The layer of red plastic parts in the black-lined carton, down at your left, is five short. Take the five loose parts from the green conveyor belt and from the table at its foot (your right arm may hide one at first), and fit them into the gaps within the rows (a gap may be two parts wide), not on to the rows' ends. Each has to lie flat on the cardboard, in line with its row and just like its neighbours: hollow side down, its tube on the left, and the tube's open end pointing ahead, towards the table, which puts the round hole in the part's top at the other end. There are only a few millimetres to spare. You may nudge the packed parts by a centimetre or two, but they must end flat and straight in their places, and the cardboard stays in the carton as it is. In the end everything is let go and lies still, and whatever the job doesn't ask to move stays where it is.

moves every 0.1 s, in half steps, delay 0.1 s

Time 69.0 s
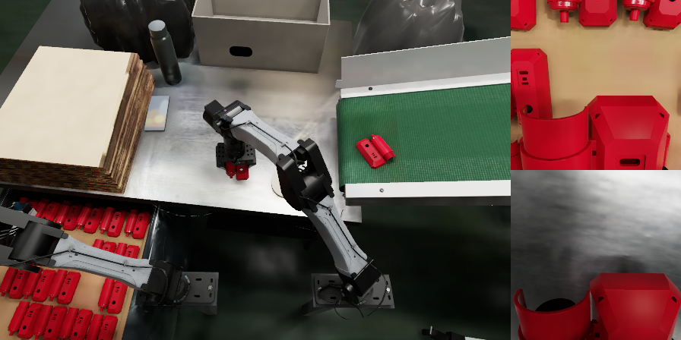C562 R485714363499600499600501508070 L339727302504599516599498489069

L492574521
L490574520
L491566518
L492558516
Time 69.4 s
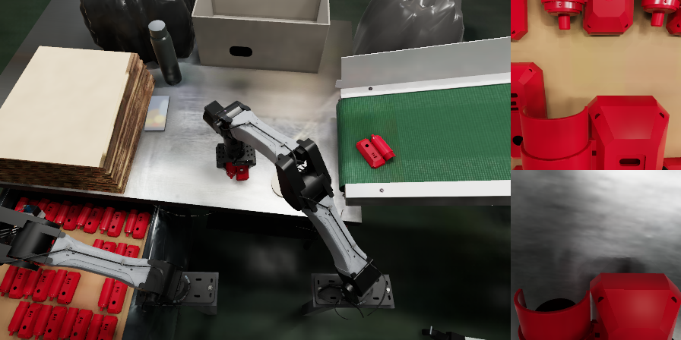C562 R485715363499600499600501508070 L338740305505599515599497488069

L490544515
L490524513
L489512510
L491502506
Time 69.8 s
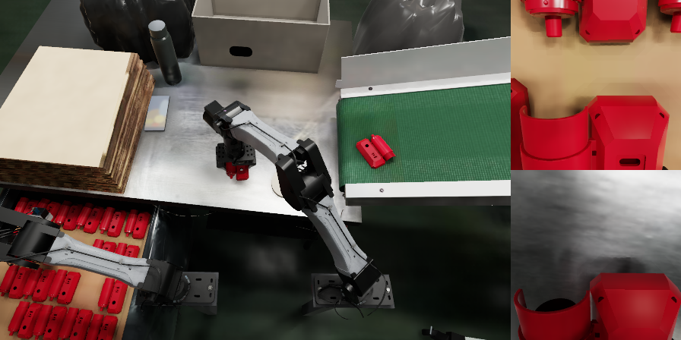C562 R485715363499600499600501508070 L338746306505599515599497488069

L491498506
L494498506
L495498504
L497508505
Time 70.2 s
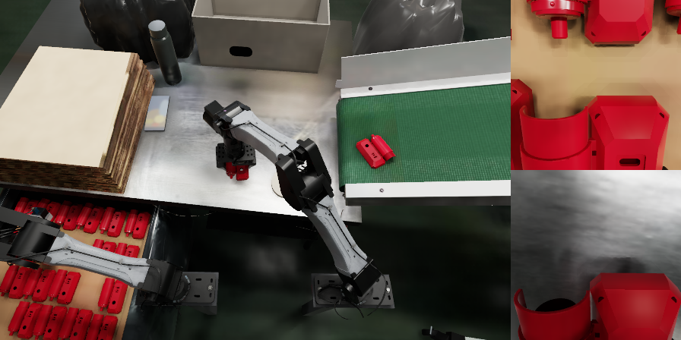C562 R485715363499600499600501508070 L337746306504599515599498488069

L498518503
R500510500 L499526502
R500518500 L503532499
R500524500 L506530499
